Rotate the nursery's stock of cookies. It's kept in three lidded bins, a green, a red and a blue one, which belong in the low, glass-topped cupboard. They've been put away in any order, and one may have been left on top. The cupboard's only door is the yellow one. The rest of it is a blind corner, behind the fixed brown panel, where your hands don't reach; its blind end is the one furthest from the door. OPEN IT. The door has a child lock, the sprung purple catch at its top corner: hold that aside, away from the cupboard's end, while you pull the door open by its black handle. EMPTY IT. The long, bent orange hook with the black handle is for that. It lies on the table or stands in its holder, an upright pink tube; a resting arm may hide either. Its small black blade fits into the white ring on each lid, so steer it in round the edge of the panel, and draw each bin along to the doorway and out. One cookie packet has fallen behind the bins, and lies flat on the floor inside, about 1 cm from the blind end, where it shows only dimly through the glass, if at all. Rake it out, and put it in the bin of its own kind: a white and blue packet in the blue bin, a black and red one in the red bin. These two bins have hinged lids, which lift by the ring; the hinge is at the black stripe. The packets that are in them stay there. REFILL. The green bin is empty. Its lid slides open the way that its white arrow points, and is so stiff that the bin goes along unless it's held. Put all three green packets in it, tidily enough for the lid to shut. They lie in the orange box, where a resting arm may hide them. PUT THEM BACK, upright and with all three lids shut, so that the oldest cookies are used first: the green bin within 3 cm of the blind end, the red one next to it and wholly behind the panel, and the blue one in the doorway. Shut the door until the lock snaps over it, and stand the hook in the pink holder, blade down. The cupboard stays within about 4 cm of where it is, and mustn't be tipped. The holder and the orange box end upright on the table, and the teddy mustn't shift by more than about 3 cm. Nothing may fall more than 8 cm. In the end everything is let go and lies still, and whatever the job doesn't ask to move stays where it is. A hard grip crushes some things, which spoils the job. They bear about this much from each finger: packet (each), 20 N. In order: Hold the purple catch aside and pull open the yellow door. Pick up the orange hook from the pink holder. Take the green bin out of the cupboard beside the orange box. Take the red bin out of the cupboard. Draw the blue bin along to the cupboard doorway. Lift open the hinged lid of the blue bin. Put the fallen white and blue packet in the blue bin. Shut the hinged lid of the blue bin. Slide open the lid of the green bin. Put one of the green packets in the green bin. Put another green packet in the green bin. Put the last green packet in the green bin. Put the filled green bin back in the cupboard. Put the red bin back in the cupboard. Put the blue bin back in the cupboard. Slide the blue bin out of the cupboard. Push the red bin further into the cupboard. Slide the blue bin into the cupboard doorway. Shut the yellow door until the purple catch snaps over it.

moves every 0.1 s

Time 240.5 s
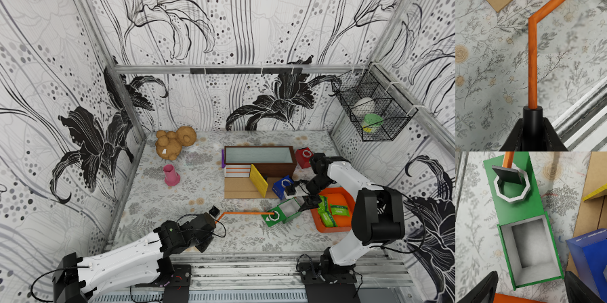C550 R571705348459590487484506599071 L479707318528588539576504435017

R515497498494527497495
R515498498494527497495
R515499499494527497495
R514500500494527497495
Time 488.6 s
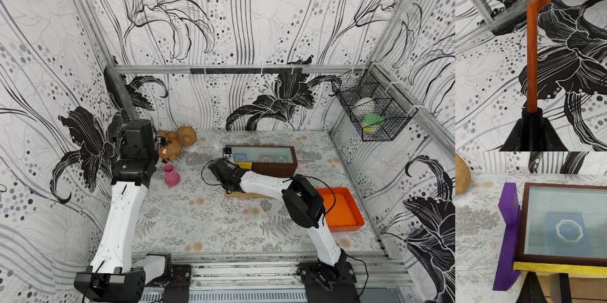C550 R499702394500559581600500501000 L410622368429524566482585450017

R505497510502503501500
R506497508
R506497507
R506497506
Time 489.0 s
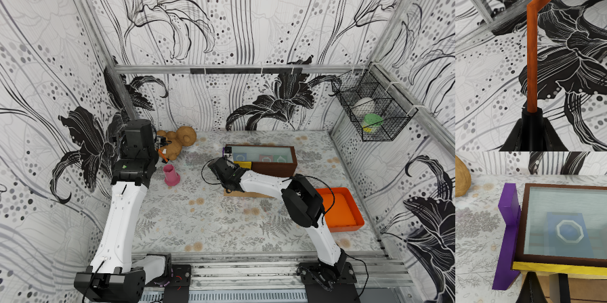C550 R498701396499558581600501500000 L410622368429524566482585450017

R506497505
R505498504
R505498503
R504499501
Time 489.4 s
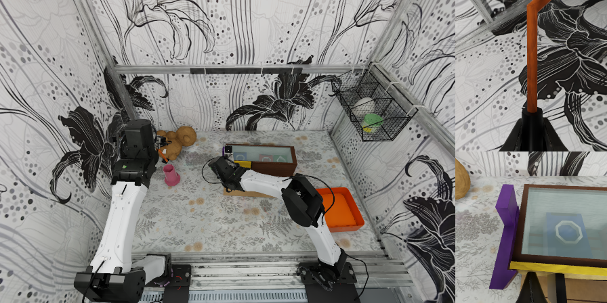C550 R499701396499558581600502500000 L410622368429524566482585450017

R504499501
R503499500
R503499500
R502499500
R502499500
R502499500
R502499499
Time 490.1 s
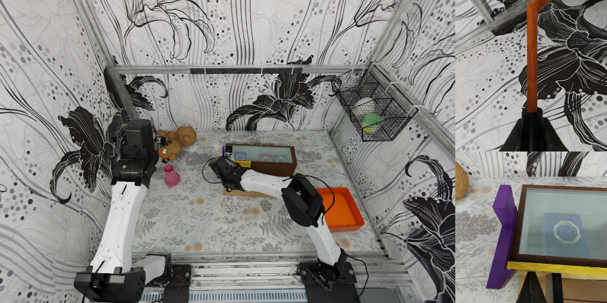C550 R499701397500558582600501499000 L410622368429524566482585450017

hold
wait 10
R500500497
R500500495
R501501488
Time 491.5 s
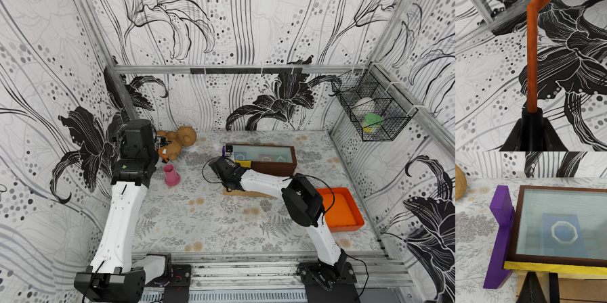C550 R500701397502557582600500498000 L410622368429524566482585450017

R502502481499501499500
R502494470497500499500
R500484461496499498500
R500485462496498497500
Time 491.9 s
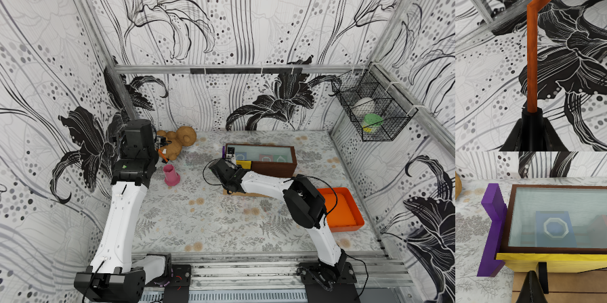C550 R502699393505556583600500494000 L410622368429524566482585450017

R498483465496497498540
R494484469496496499540
R491485470496495500540
R488484472496494502540
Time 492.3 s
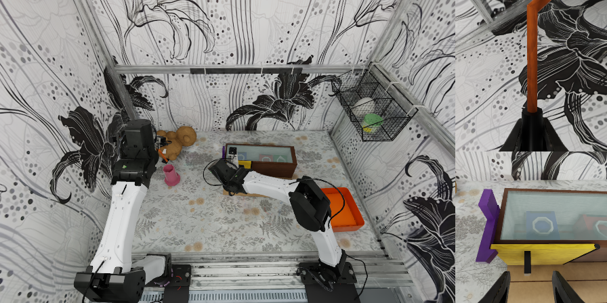C550 R505695390510556582599496491046 L410622368429524566482585450017

R483482473497493503540
R481483474497492504523
R480483475498492504507
R480483477498492505500
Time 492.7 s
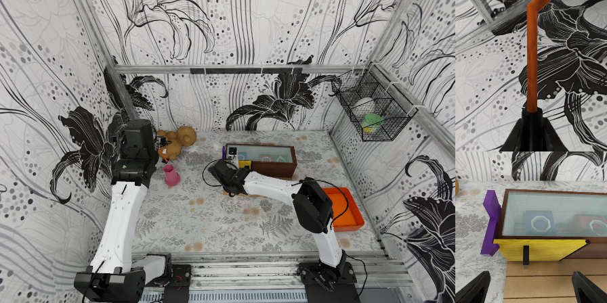C550 R505692387510556582599495491088 L410622368429524566482585450017

R480482477498492505500
R480482477498492505500
R481483478498493505500
R480486480498493505500
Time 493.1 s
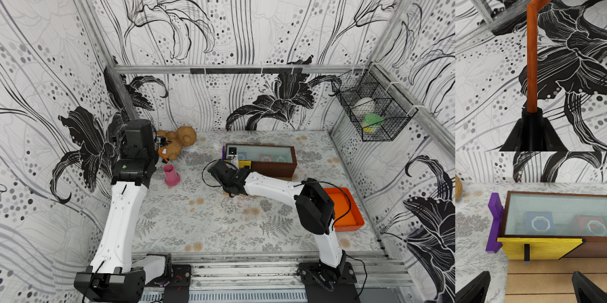C550 R505690386509556583600496491088 L410622368429524566482585450017

R481487481497493505500
R481489482497493505500
R481490482497493505500
R481490482497492505500
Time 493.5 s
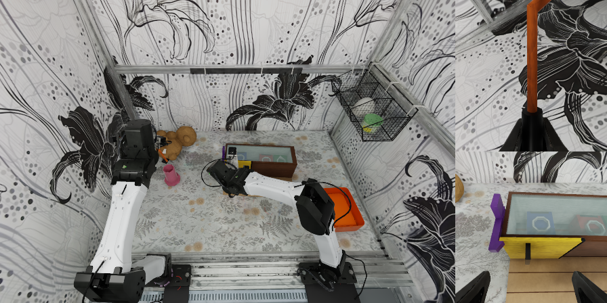C550 R504689385508556582600496492088 L410622368429524566482585450017

R483491484498493505500
R488494490498495504500
R494499496498497502500
R498504499
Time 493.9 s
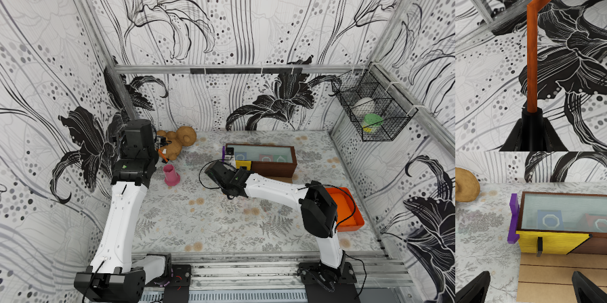C550 R500686381502557582600501497088 L410622368429524566482585450017

R499505500
R501504501
R501503501
R501503501
R501503501
R501503501
R501503501
R501503501
R501503501
R500503500
R500503500
R500503500
R501502500
R501503500 L501503502
R500502500 L501505503498501501490
R500502500 L502513508496501501490
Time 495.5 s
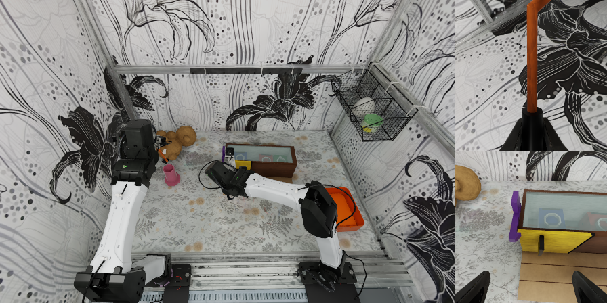C550 R500686381501558582600501498088 L410622369429525566482585450017

R501502500 L503520512494501501490
R501502501 L504525516492501501490
R501502501 L504527516491501501490
R500502500 L503523514493501501490
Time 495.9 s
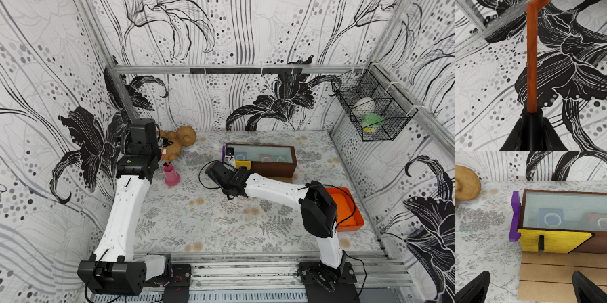C550 R500686381501558582600501498088 L410628373429529565482581444017

R500502500 L503520512494501501490
R500502500 L502516510495501501490
R501502501 L502515510495501501490
R500502500 L501513510496500501490
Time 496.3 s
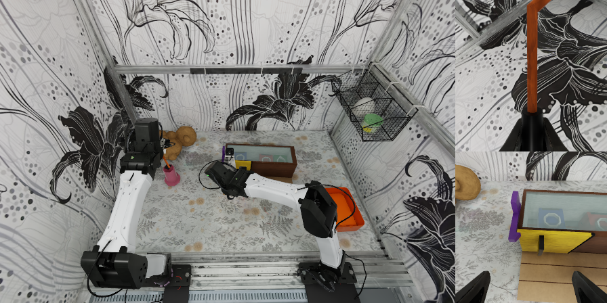C550 R500687381501558582600501498088 L410632376429532563482579441017

L500512510496500501490
L500510510497500501490
L500508509497500501490
L500505509
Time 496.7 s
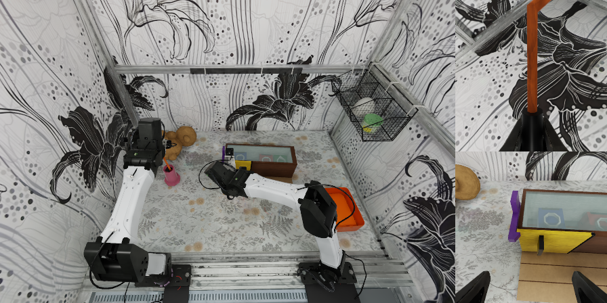C550 R500687381501558582600500498088 L410636379429534562482576437017

L499504510498500501490
L500504509
L500504508498500501490
L500503506
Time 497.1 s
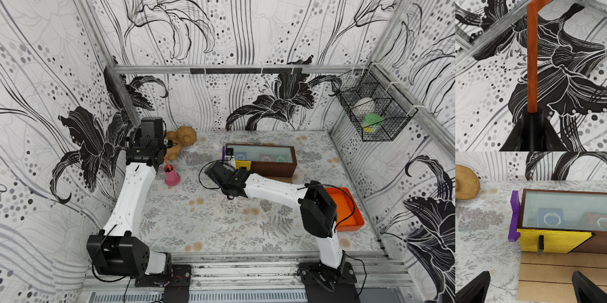C550 R500687381501558582600500498088 L410638381429536561482574435017

L500503505499500501490
L501504505498500501490
L501505505
L501503504
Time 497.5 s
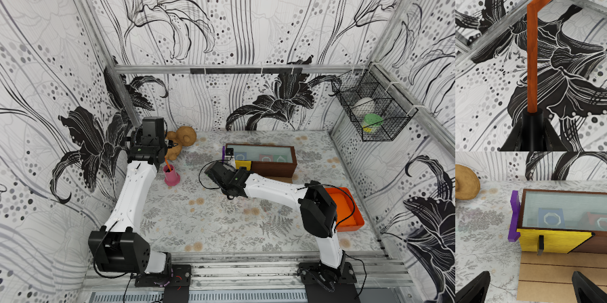C550 R500687381501558582600500498088 L410640382429537560482573434017

L501501502
hold
hold
L501500501502500501490
L501499501504499502490
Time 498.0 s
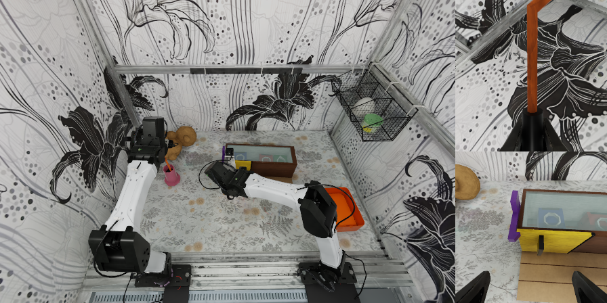C550 R500687381501558582600500498088 L410639383429536560482573434017

L504506498505499503490
L506512493506498505490
L508514489507499505490
L508511487509499505490
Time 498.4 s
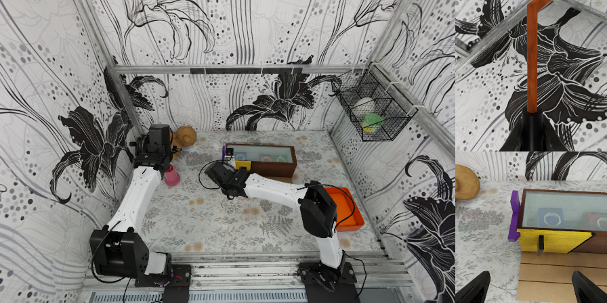C550 R500687381501558582600500498088 L413647382429533561479573436017

L505506484510498503490
L503505483510498502490
L500503482511498501490
L499504481511498501490
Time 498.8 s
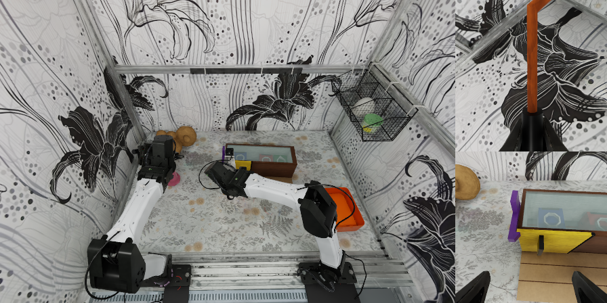C550 R500687381501558582600500498088 L414651377428528563477577441017

L499504481511498501490
L500504481511499501490
L500505481510499501490
L500505481510499500490
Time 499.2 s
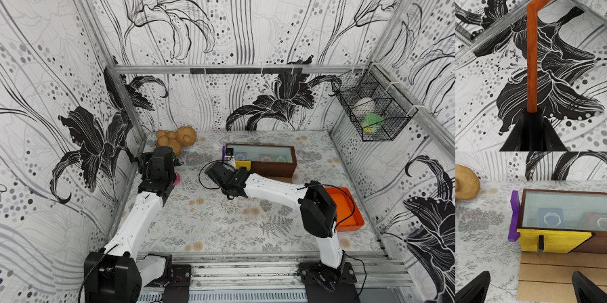C550 R500687381501558582600500498088 L414654372428522566477582447017

L499505482510499500490
L499507482510499500490
L499509484508499500490
L499509487506499500490
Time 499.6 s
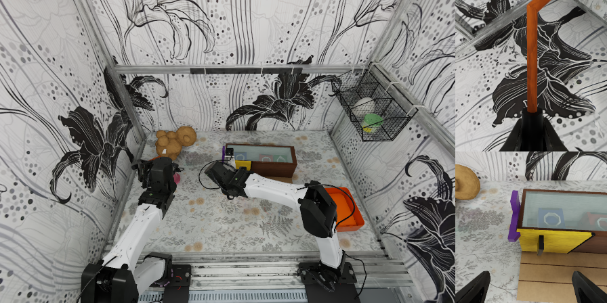C550 R500687381501558582600500498088 L414658367428518567477585453017

L498508490505499500490
L497508491504499499490
L497507492503499499490
L497506493
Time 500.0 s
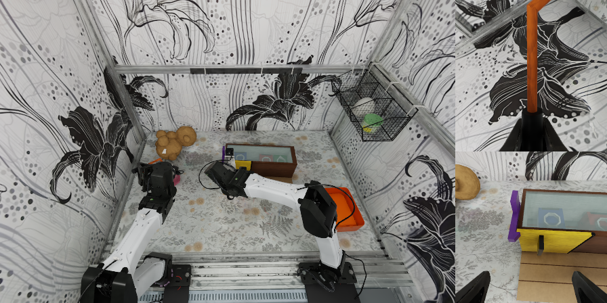C550 R500687381501558582600500498088 L414660365428516567478587455017

L498505495
L499504495
L499504496501500500514
L499504496501500500511
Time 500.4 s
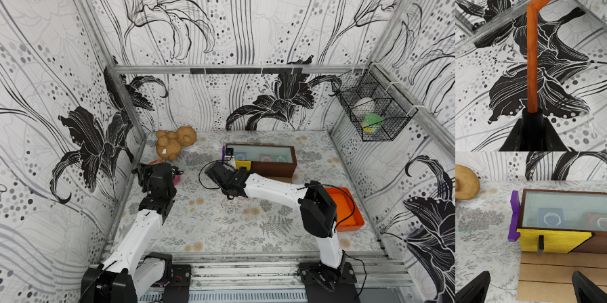C550 R500687381501558582600500498088 L414660365428515567478587456022

L499504496500499500510
L499503496
L499503497
L499503497
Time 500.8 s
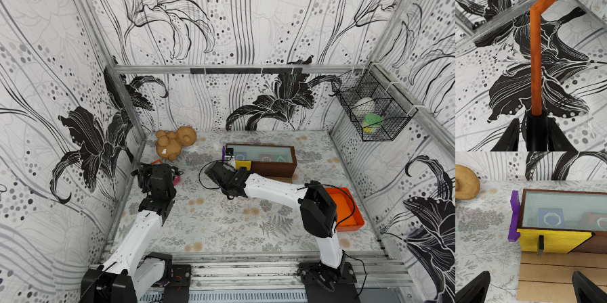C550 R500687381501558582600500498088 L414660365428515567478587457027

L499503498499499500540
L499502499500500500540
L499501499500500500525
L500501500500500500505
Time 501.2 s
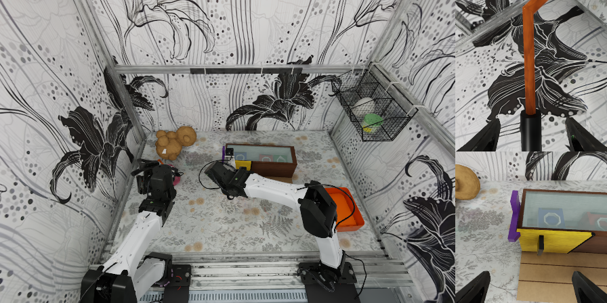C550 R500687381501558582600500498088 L413661364427515567478587456069

hold
hold
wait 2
L502500495499498500500
L503502490498497500500
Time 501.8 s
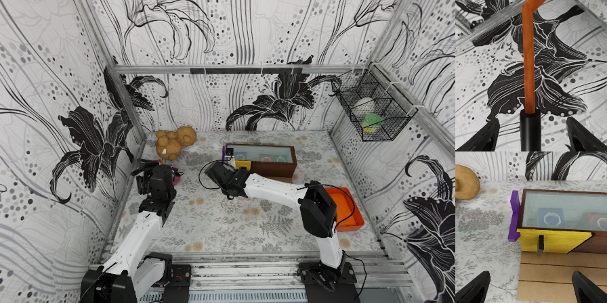C550 R500687381501558582600500498088 L414661364427515566478587456070

L509501483498496500500
L513499479499497500500
L512498479499497500500
L509497482499497500500
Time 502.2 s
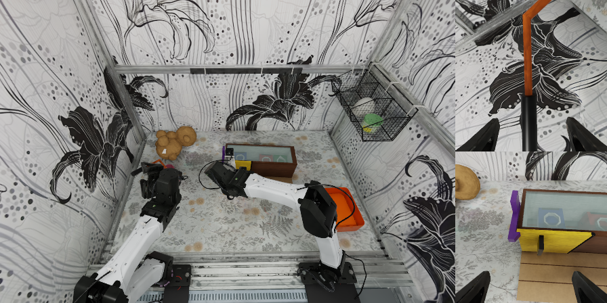C550 R500687381501558582600500498088 L418661359427515566479587456070

L508497486
L508496490499499500500
L506493491
L505493492
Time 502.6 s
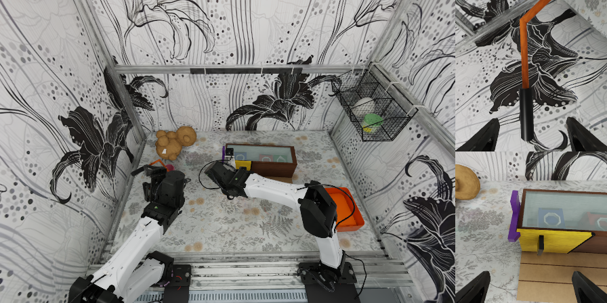C550 R500687381502558582600500498088 L422661356427516566478587455070

L506492493501500500500
L506493494
L505493494
L502494495
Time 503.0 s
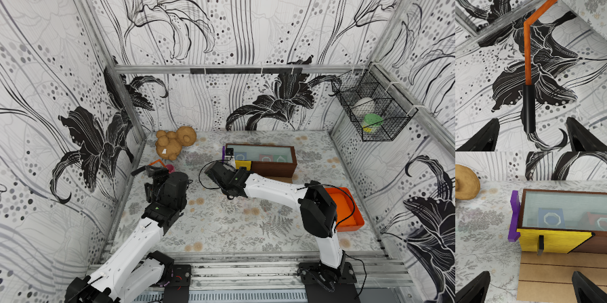C550 R500687381502558582600500498088 L424660355428516567478587456070

L500494496
L499495497
L500495498
L500495498
